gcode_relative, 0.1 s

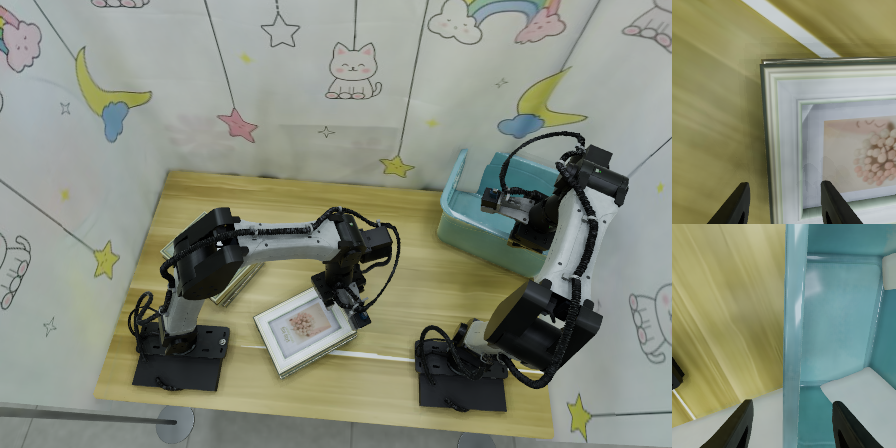R 230 -391 206, 18 11 -98, 92 -37 13, 54. L 101 -30 61, -26 1 -96, -50 85 15, 46. Camera -162 -40 955, 46 3 -89, 7 -100 1

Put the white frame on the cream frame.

T2 G91 G1 X0.1 Y0.2 Z-6.0 A-0.2 B-0.1 C0.1 S46.6
